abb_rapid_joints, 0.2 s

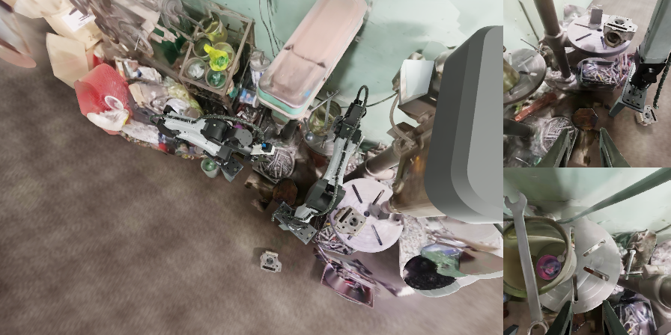R joints 18 100 94 -48 4 0, 441 -111 683, 59 11 -80, 25 -97 5, 30. L joints -69 32 46 -46 -4 -3, 93 34 708, 37 -76 -54, -90 -44 0, 30. Camera -171 -114 1680, 19 17 -97, 67 -74 0
T_ROB_R: MoveAbsJ [17.7,99.6,93.9,-47.7,4.0,0.5], vmax, fine, tool0;
T_ROB_R: g_MoveTo 29.6;
T_ROB_L: MoveAbsJ [-68.8,31.9,45.6,-46.3,-4.0,-2.8], vmax, fine, tool0;
T_ROB_L: g_MoveTo 30.1;

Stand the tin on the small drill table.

T_ROB_R: MoveAbsJ [16.1,94.7,91.7,-50.3,1.3,1.9], vmax, fine, tool0;
T_ROB_R: g_MoveTo 29.9;
T_ROB_L: g_MoveTo 29.7;
